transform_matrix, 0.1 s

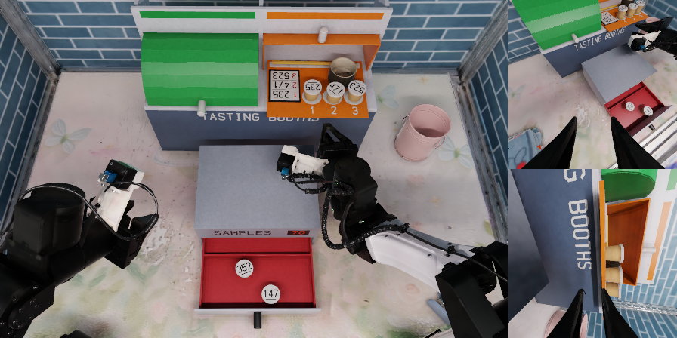R 435 -145 176, 98 11 -18, 19 -5 98, 26. L 224 186 268, 64 -38 -67, -50 -87 2, 46. Camera 2 -4 867, 45 1 -89, 1 -100 -1
right matrix: -0.102 0.186 0.977 0.435 0.992 -0.052 0.113 -0.145 0.072 0.981 -0.179 0.176; gripper: 0.026
left matrix: 0.589 -0.499 0.636 0.224 -0.320 -0.866 -0.385 0.186 0.742 0.023 -0.669 0.268; gripper: 0.046

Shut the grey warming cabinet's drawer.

right matrix: -0.168 0.393 0.904 0.433 0.963 -0.132 0.236 -0.142 0.212 0.910 -0.357 0.178
left matrix: 0.649 -0.309 0.695 0.207 -0.198 -0.951 -0.238 0.174 0.735 0.017 -0.678 0.265
